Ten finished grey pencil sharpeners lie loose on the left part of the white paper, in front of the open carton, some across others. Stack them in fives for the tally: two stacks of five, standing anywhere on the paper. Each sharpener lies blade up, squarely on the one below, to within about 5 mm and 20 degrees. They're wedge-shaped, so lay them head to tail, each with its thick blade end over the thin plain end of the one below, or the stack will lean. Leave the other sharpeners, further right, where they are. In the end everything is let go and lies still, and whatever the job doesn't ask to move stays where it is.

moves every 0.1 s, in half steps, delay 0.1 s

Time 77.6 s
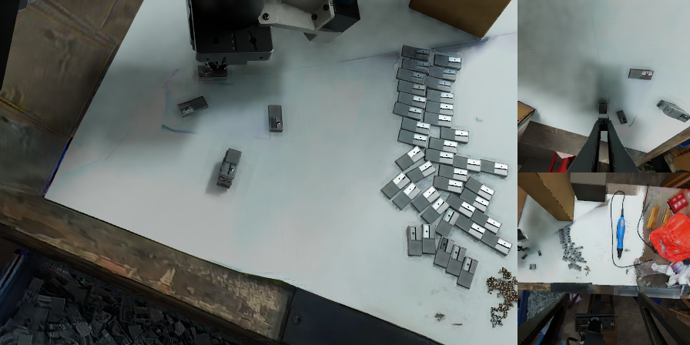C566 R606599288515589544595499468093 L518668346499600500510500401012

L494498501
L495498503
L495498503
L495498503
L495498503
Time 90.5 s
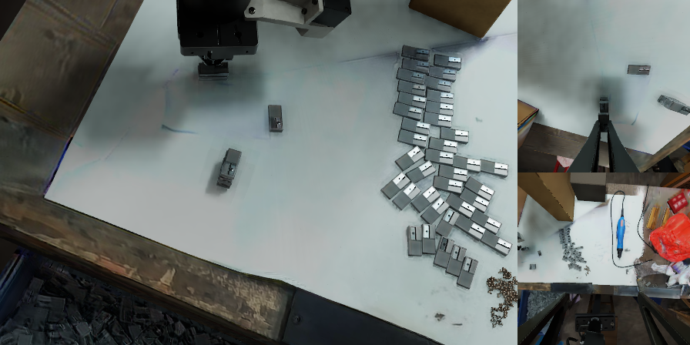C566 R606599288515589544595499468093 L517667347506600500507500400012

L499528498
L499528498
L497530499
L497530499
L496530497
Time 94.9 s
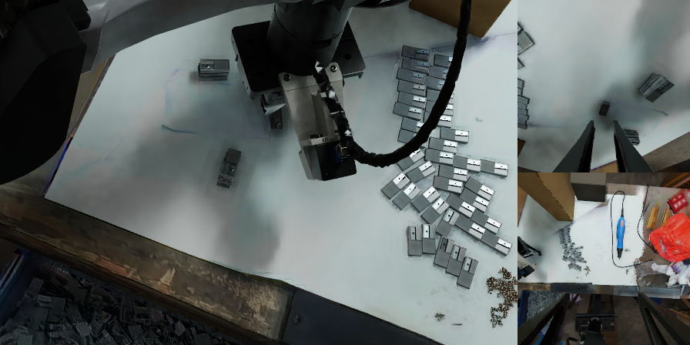C566 R606599288515589544595499468093 L533668335502600498403501476027

L498530492501516506500
L498528492501510506500
L501526493501506506500
L501524493500504504500
L501524493
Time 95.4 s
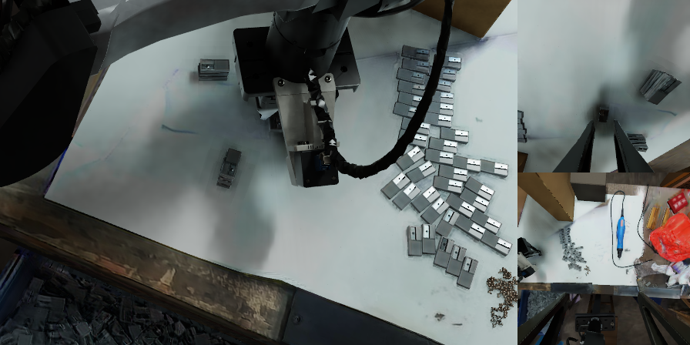C566 R606599288515589544595499468093 L533672335500600497401500484027

L501518493
L501516493
L498516492
L498514492
L498514490500504504500
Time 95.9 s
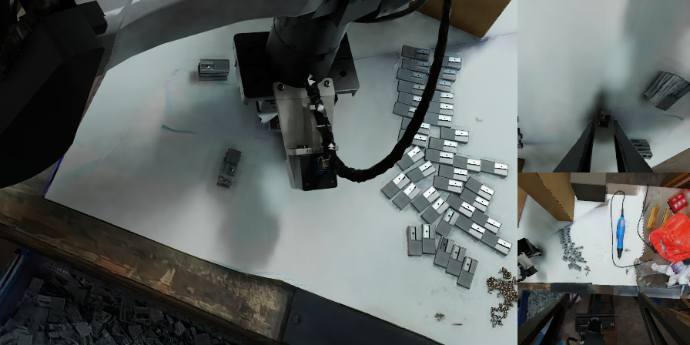C566 R606599288515589544595499468093 L534674335501600497401500485027

L498512492
L498510492
L498510492
L498510492
L498510492
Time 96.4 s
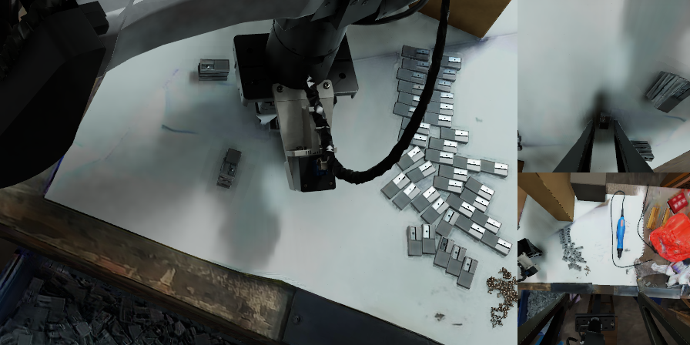C566 R606599288515589544595499468093 L534674335500600497401500485027

L497508493
L496504497
hold
hold
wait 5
L497500499501498502479
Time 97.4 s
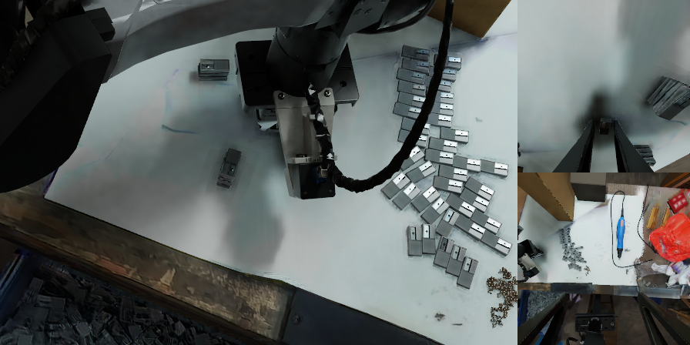C566 R606599288515589544595499468093 L534675334499600497401499486027

L497500499501498502479
L497500499501498502491
hold
hold
hold
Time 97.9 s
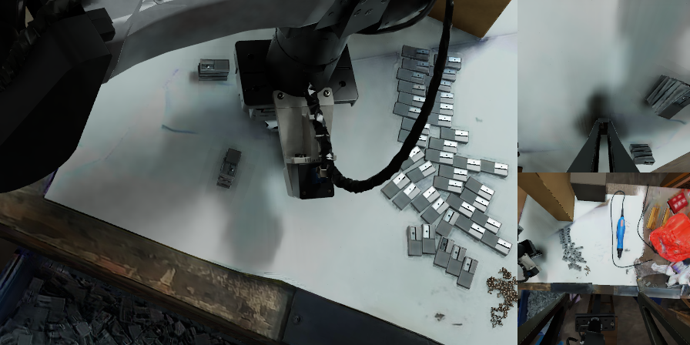C566 R606599288515589544595499468093 L534675334499600498401498486011

L499490498
L499480498
L499466498498482501490
L505454502501466497490
L506452504503452496490
L501458502501444497490
L498456505501440497490
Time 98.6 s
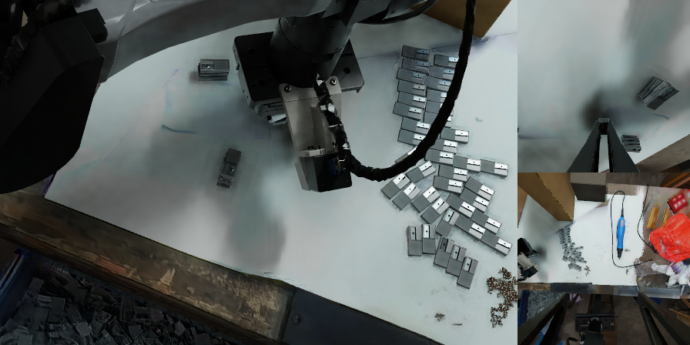C566 R606599288515589544595499468093 L533671334497600498404496473011

L496454511502436495490
L492456517504436494490
L486460522504436494490
L479460532505434491490
L476458538507434490490
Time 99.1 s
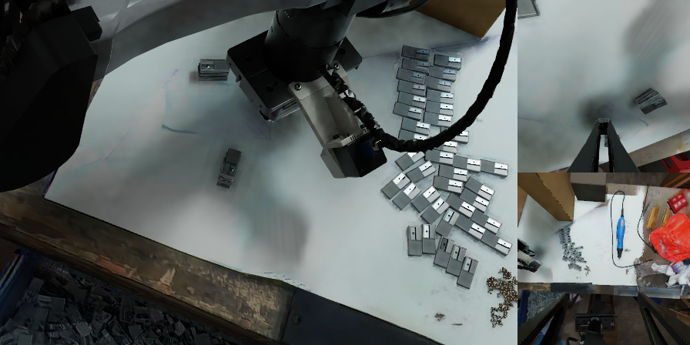C566 R606599288515589544595499468093 L530669334494600496419493441011

L480450542509434487490
L491446546512436483490
L494448545514436482490
L494454545512436483490
L501456535512454483490
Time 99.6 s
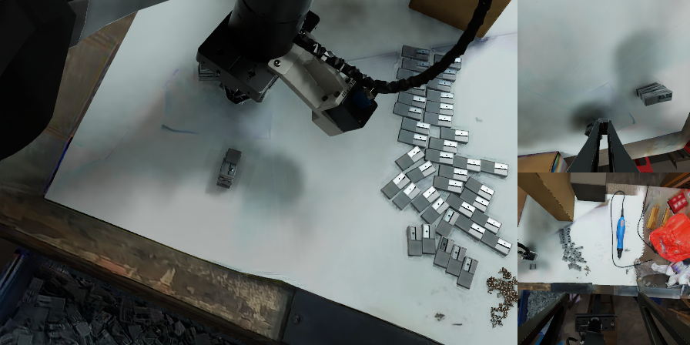C566 R606599288515589544595499468093 L523670339493600494447491415011

L503456536512456483490
L504454533512456483490
L506452532514460482490
L504452533514458482490
L506452532514456482490
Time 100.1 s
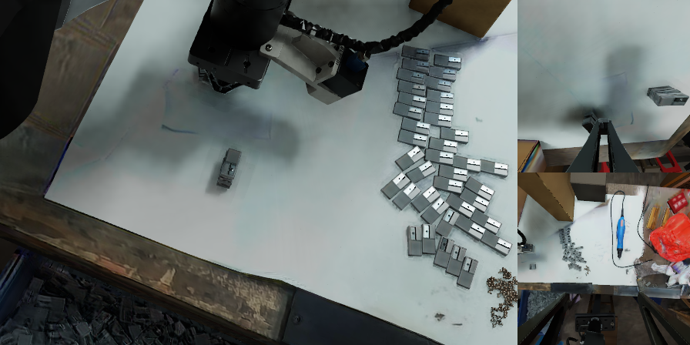C566 R606599288515589544595499468093 L519670341493600494471492405012

L509452533514458482490
L509456533514452482490
L506460532512446483490
L509458529512458483490
L513456527512472483490
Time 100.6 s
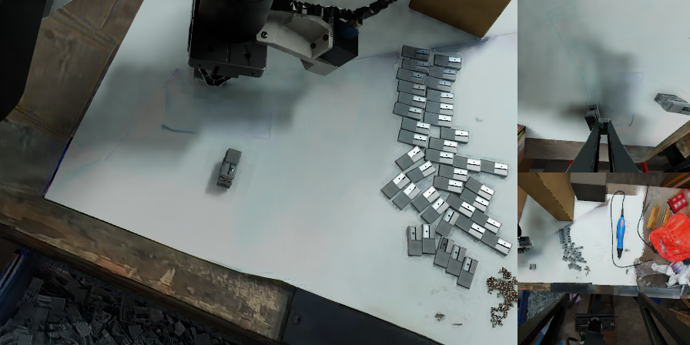C566 R606599288515589544595499468093 L517670343494600495496494400012

L515456524512484483490
L516456521512490483490
L516456521512492483490
L516458519511496486490
L511470515507498490490
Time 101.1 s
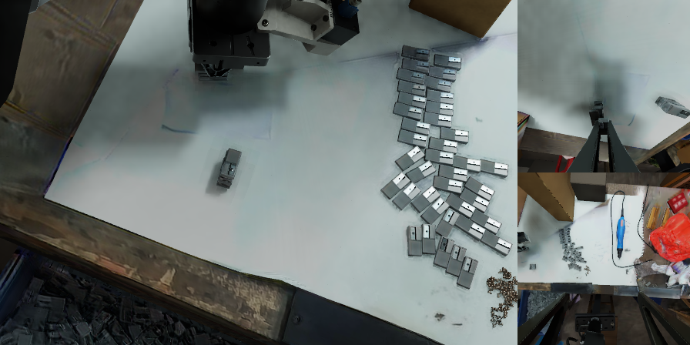C566 R606599288515589544595499468093 L518667345498600498505498400012

L508488507
L504500503
L504502500
L502504499
L502504499
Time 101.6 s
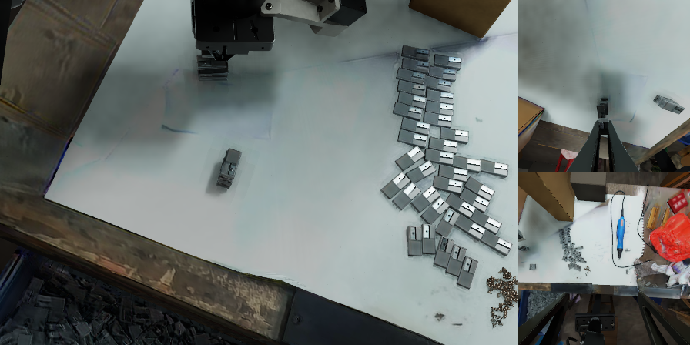C566 R606599288515589544595499468093 L519664347502600500506500400012

L502506499
L502506499
L499508498
L496510497
L496512495
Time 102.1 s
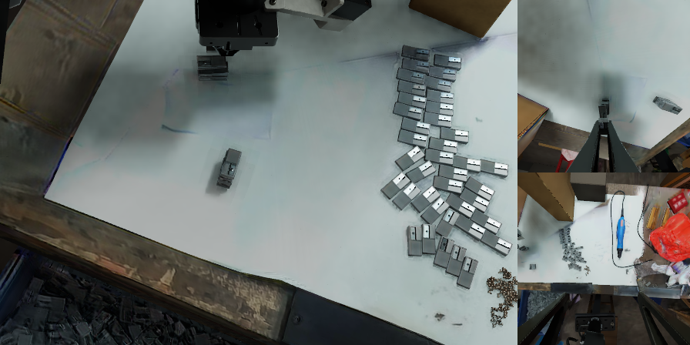C566 R606599288515589544595499468093 L519663347503600501506501400012

L496512495
L494518496497498504490
L493524499
L493526499497494504490
L492530502497492504490
L495528503498492501490
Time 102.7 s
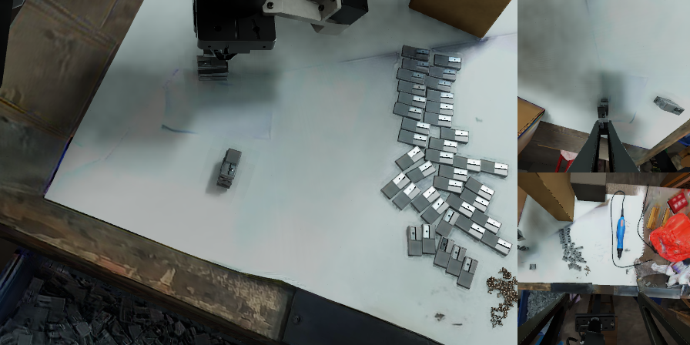C566 R606599288515589544595499468093 L519665347502600500506500400012

L496528502498494501490
L498526501
L501520502
L498520501
L497520499
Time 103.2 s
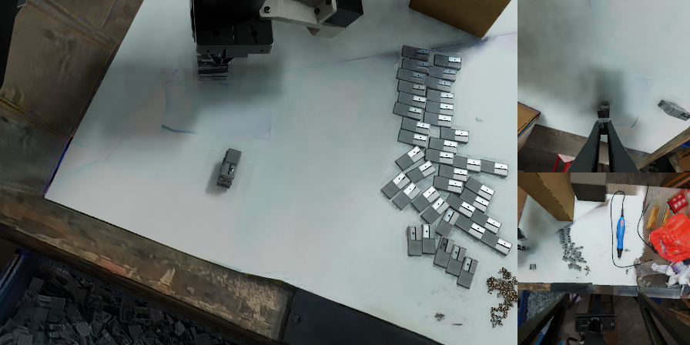C566 R606599288515589544595499468093 L519667347502600500508499400012

L497520499
L497516499
L498514501
L497514499
L497514499
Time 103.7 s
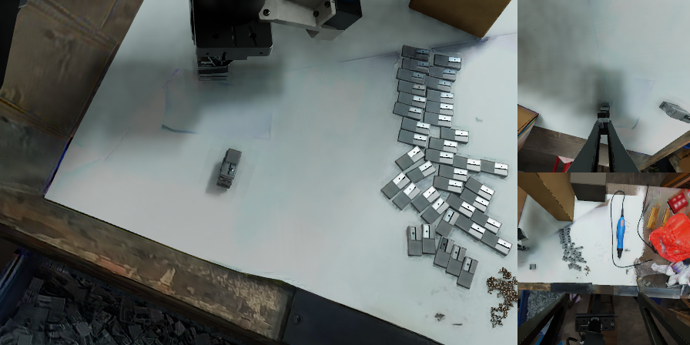C566 R606599288515589544595499468093 L519668347502600500508499400012

L497512499
L498508501
hold
hold
hold
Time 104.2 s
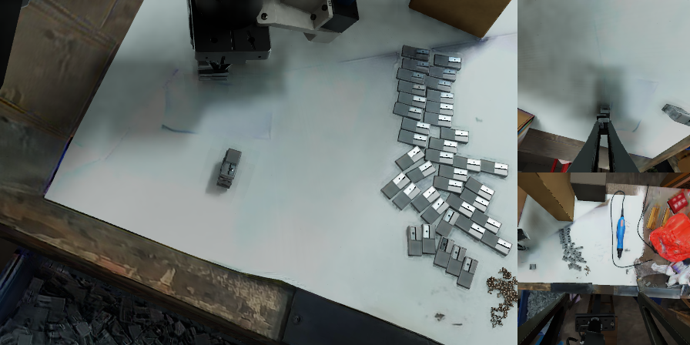C566 R606599288515589544595499468093 L518669347502600499509499400012

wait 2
L500500500499500503516
L500500500499500503516
L500498500501500502514
L503490501
L503486501
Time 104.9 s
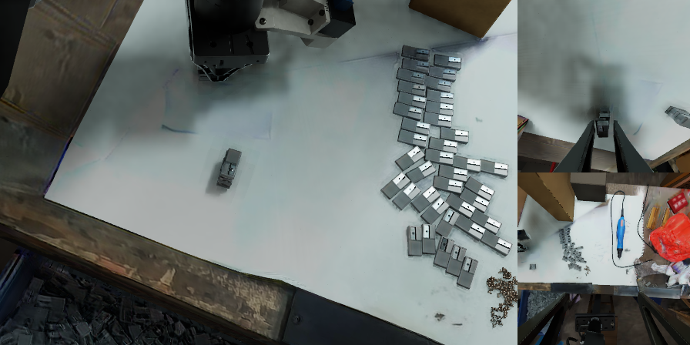C566 R606599288515589544595499468093 L518671347500600498510498400027

L503486501
L503478501
L503468501
L503458501
L500454500
L496444497
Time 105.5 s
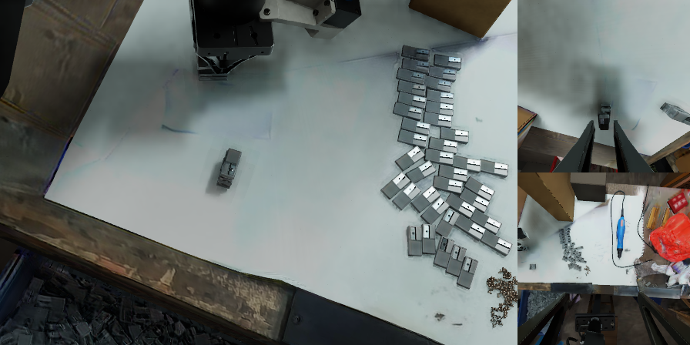C566 R606599288515589544595499468093 L519668347501600499510499400027

L493436494
L486422489
L478412482
L467432471
L461452468498502505500
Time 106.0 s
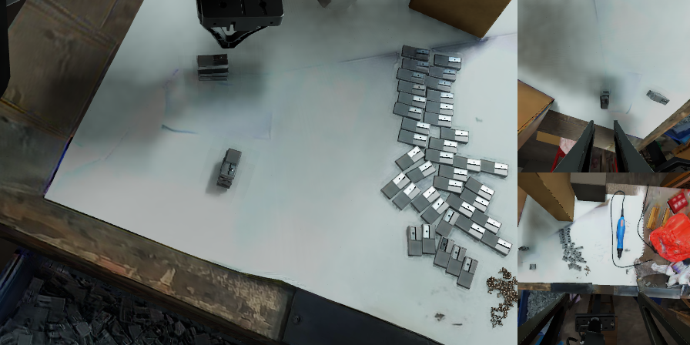C566 R606599288515589544595499468093 L518656347502600499510499400027

L461466468
L475474479
L484486485
L489494492
L492498493
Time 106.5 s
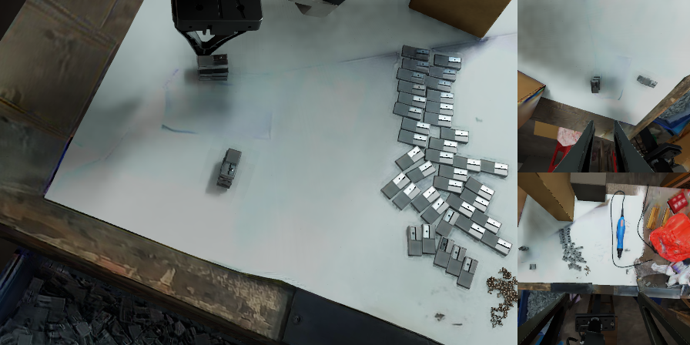C566 R606599288515589544595499468093 L512653342498600496510496401027

L496496495507502497500
L499494498508502494500
L497494499508500494500
L497490499508500494500
L503484501508500494500
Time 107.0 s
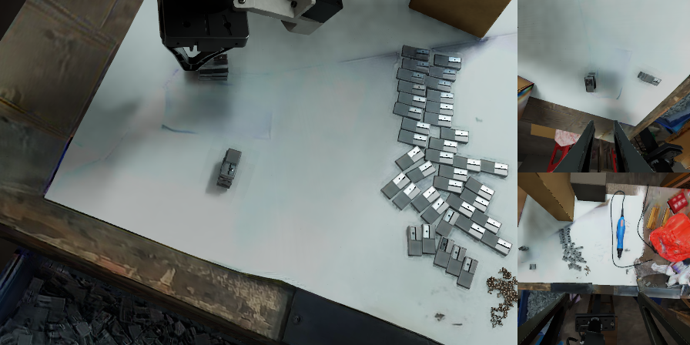C566 R606599288515589544595499468093 L510657341496600495510496401027

L504482503508502494500
L504480503508502494500
L502480504506502495500
L501480502506502495500
L503482501505502496500
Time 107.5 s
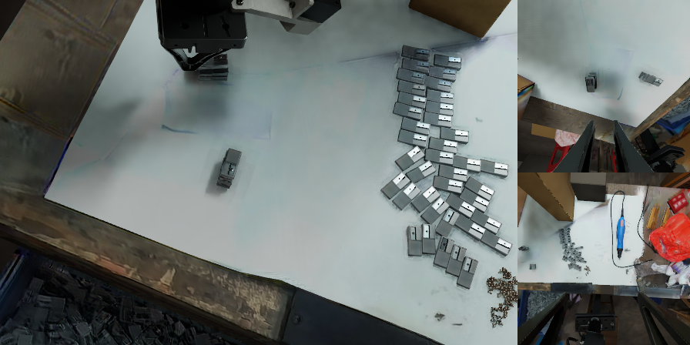C566 R606599288515589544595499468093 L510657341497600497510497401027

L502490499
hold
L500504500
L499504498
hold
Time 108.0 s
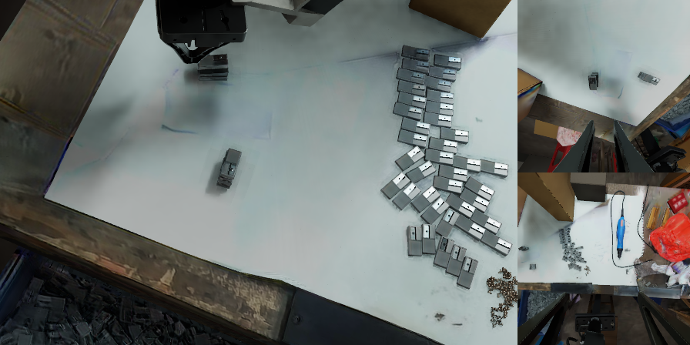C566 R606599288515589544595499468093 L510654341499600499510499401027

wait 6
L517504512500500500513
L533504524500502500513
L539522531500502500507
L528546522
L508560507493502508500
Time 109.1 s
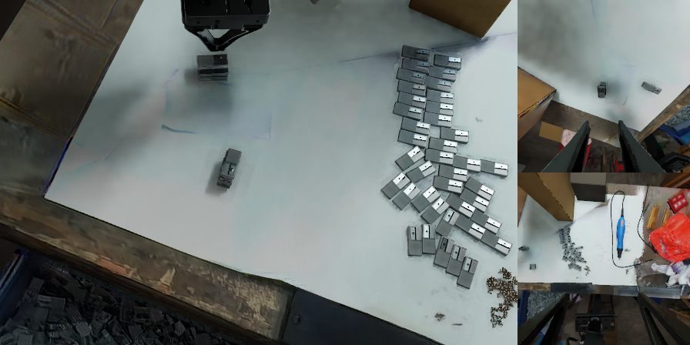C566 R606599288515589544595499468093 L516653345503600502509502400039

L508554507494502505500
L511538508
L509534509
L508534507
L507538506
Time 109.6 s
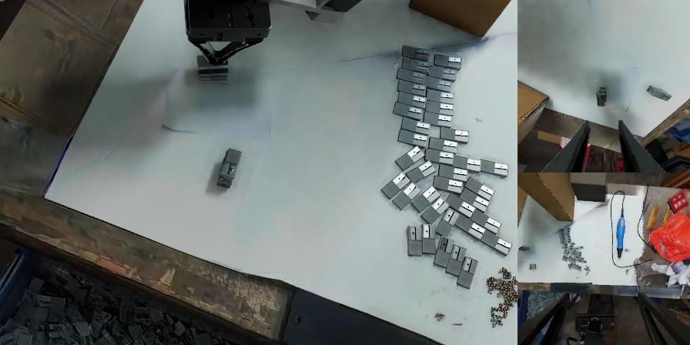C566 R606599288515589544595499468093 L517659346501600501508500400039

L504544503
L501548502
L501548502
L501542502
L501536502
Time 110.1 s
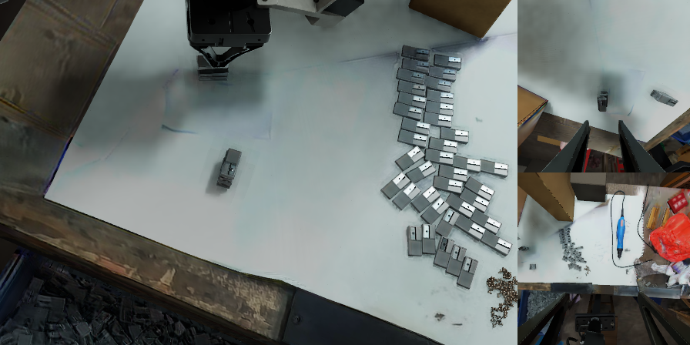C566 R606599288515589544595499468093 L517661346501600501508501400039

L501532502
L501530502
L500530500
L498530501
L500526500
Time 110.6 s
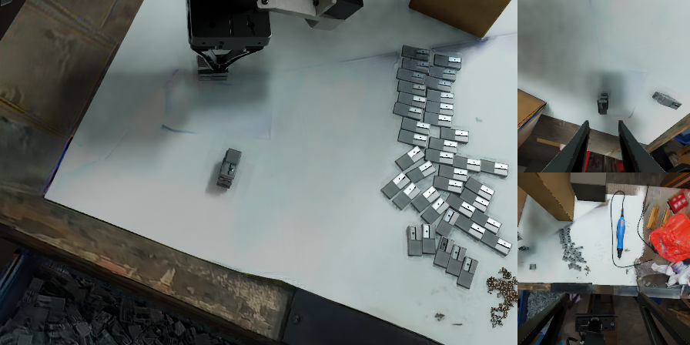C566 R606599288515589544595499468093 L517663347501600500508500400039

L502512499
hold
L503496501
L503496501
L503496501
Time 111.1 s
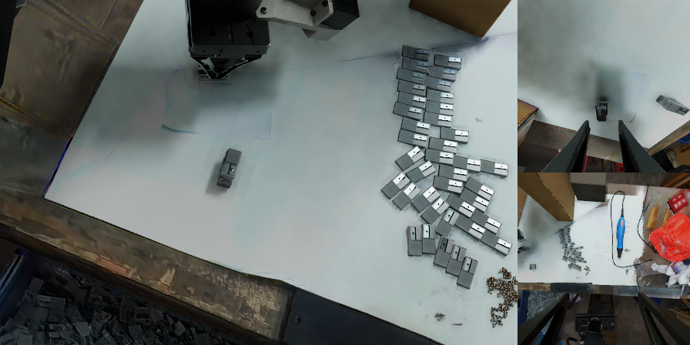C566 R606599288515589544595499468093 L517666346499600499508499400039

hold
L501496502
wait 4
L501508502
L500520500
L500526500
L496530497
L495528498
L496530497
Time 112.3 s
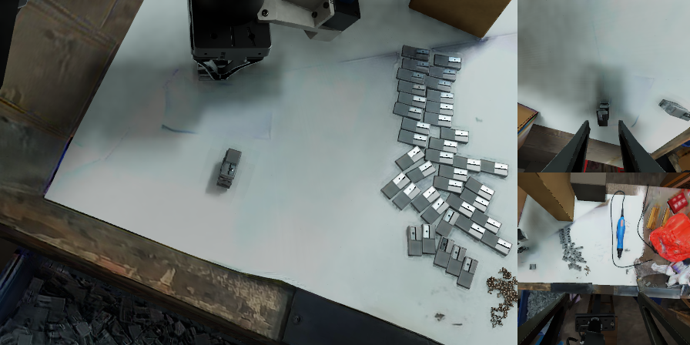C566 R606599288515589544595499468093 L518668347501600500508500400039

L494528496
L493530494
L493530494498502505500
L493528494498502505500
L491528495496500506500
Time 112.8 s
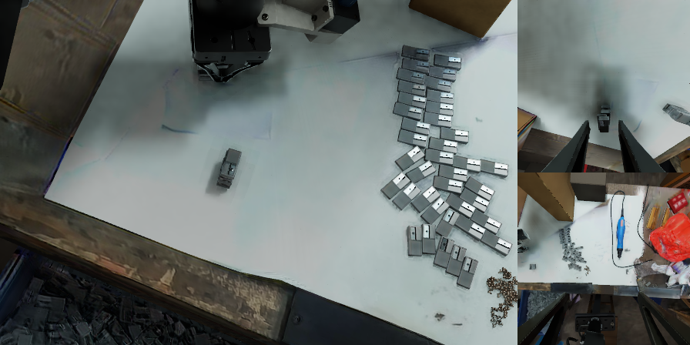C566 R606599288515589544595499468093 L519669347502600500508500400039

L489526494496500506500
L489524494496500506500
L490520493
L490520493
L490520493
L490520493
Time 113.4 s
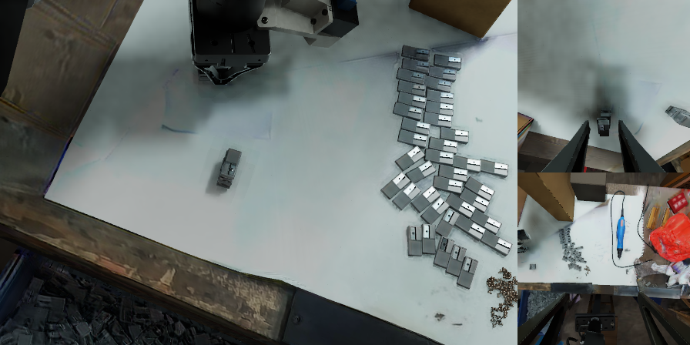C566 R606599288515589544595499468093 L518671347501600500508500400039

L491518495
L494512496
L496504500
hold
hold
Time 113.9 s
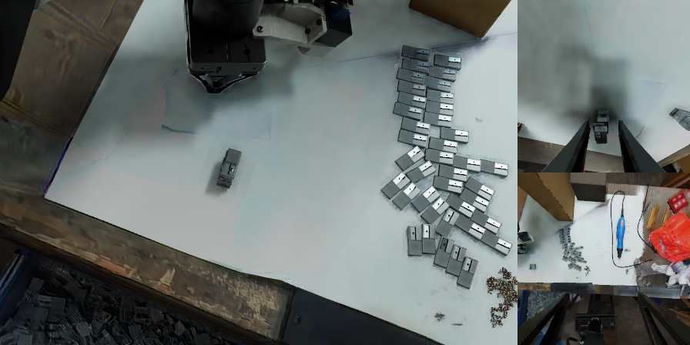C566 R606599288515589544595499468093 L517673346499600498508498400039

hold
L500498500502500499474
L500498500502500499474
L501496502502500499486
L502490504
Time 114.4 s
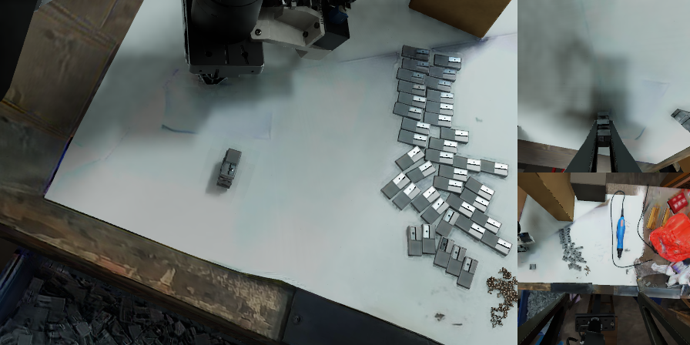C566 R606599288515589544595499468093 L517674346499600498508498400014

L502490504
L504490503
L504490503
L504490503
L502492504
L504492503
L504492503
L503492501
L504492503
L504492503
L504492503
L503492501
L503492501
L501494502
L501494502
L500496500
hold
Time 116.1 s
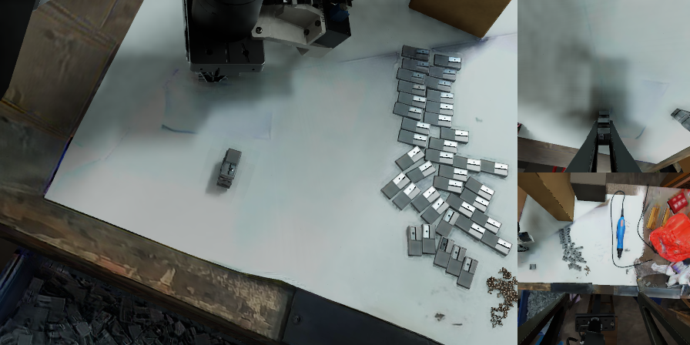C566 R606599288515589544595499468093 L517674346499600499507499400014

hold
hold
hold
hold
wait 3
L499504498498500501532
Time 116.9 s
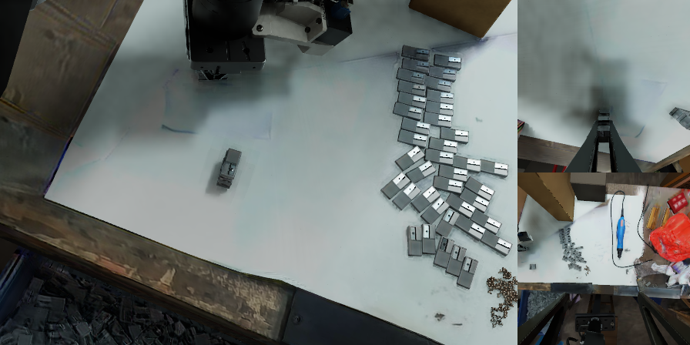C566 R606599288515589544595499468093 L517673347499600499507499400014

L499504498498500501532
L499504498498500501517
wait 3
L499492498
L499482498
L500464500
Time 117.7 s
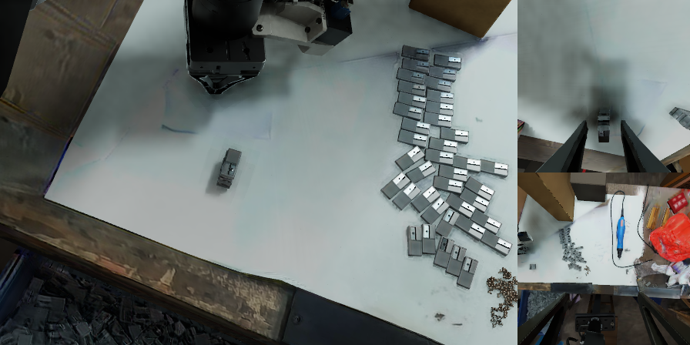C566 R606599288515589544595499468093 L517673347499600499507499400045

L499448498
L495438494
L485436487
L472438478
L464436470
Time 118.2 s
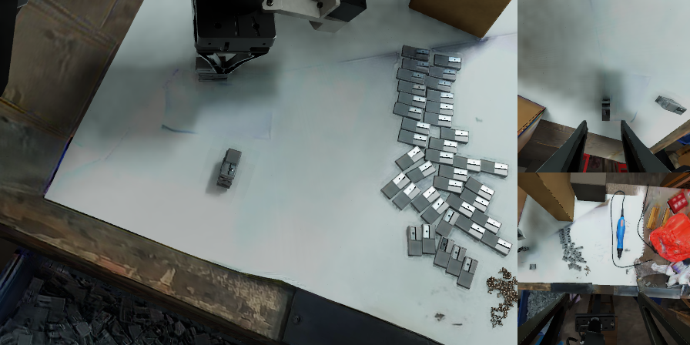C566 R606599288515589544595499468093 L518664347500600500507500400045

L467446471
L470464474
L475486479
L477500480496500506500
L478500482
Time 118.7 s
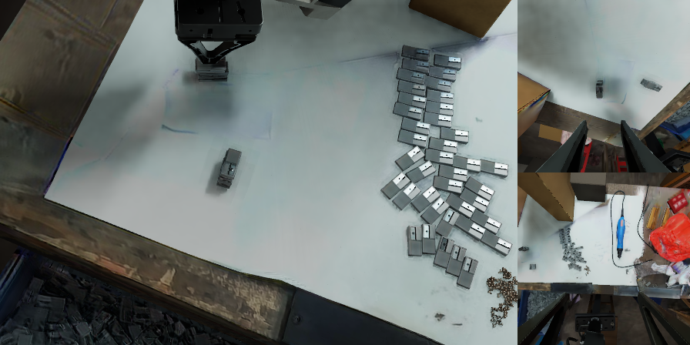C566 R606599288515589544595499468093 L514655344501600500507500400045

L482496486
L488492493
L493494494
L495498498
L494500496
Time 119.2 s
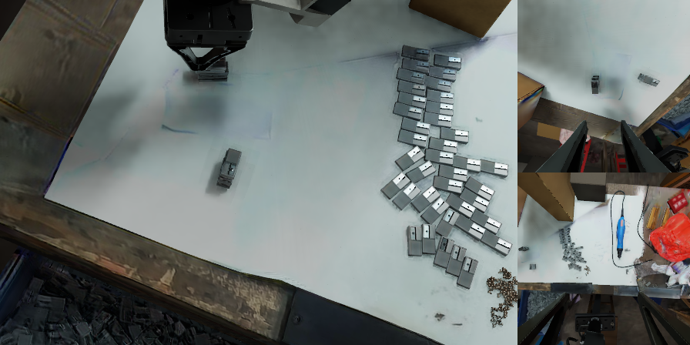C566 R606599288515589544595499468093 L512654342499600499507499400045

L495500498
hold
hold
hold
hold
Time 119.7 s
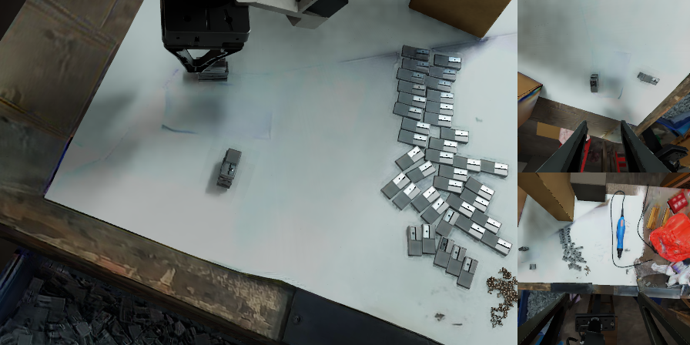C566 R606599288515589544595499468093 L511654342499600499507499400045

hold
hold
hold
hold
hold
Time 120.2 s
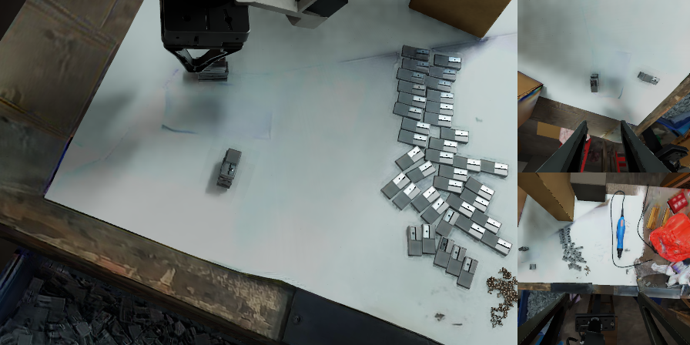C566 R606599288515589544595499468093 L511654342498600499507499400045

hold
hold
hold
hold
hold
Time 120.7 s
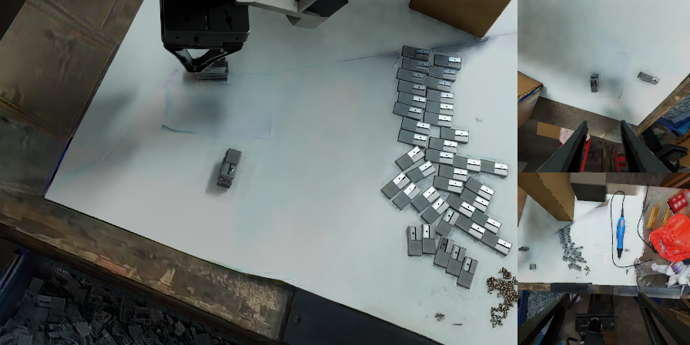C566 R606599288515589544595499468093 L511654342498600499507499400045

done
